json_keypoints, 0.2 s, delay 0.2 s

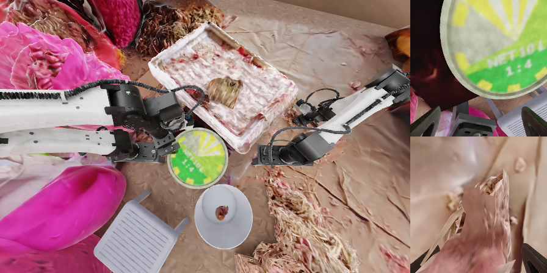R 289 -590 91, 37 -4 -93, 51 -83 24, 93. L 38 144 401, -13 -14 -98, -87 -45 18, 94. Camera -82 1 896, 27 2 -96, 3 -100 -2
{"right": {"points": [244.2, -585.8, 202.5, 260.3, -543.2, 77.9, 317.7, -637.0, 104.6]}, "left": {"points": [53.3, 160.9, 519.0, -12.0, 118.4, 411.3, 87.5, 170.2, 390.9]}}

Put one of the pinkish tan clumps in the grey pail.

{"right": {"points": [250.2, -586.9, 181.9, 267.1, -547.4, 56.2, 323.1, -642.1, 85.6]}, "left": {"points": [53.3, 160.9, 519.0, -12.1, 118.5, 411.4, 87.4, 170.2, 390.9]}}
